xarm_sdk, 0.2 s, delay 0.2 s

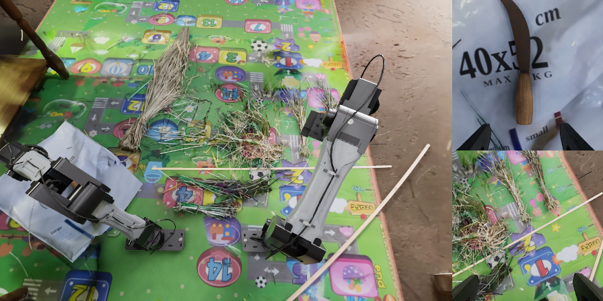R 240 -323 339, 46 -23 -86, -45 -89 -1, 92. L 195 533 98, 22 19 -96, 71 -70 2, 67. Camera -117 -45 915, 47 0 -88, 1 -100 0
right.set_servo_cartesian([240.4, -322.9, 338.9, -179.6, -30.9, -27.1])
right.set_gripper_position(848)
left.set_servo_cartesian([195.1, 533.1, 97.6, 178.7, -16.5, 45.5])
left.set_gripper_position(615)

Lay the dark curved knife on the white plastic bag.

right.set_servo_cartesian([240.5, -322.9, 339.2, -179.6, -30.9, -27.1])
right.set_gripper_position(850)
left.set_servo_cartesian([172.6, 496.2, 156.9, 179.8, -18.7, 45.2])
left.set_gripper_position(848)
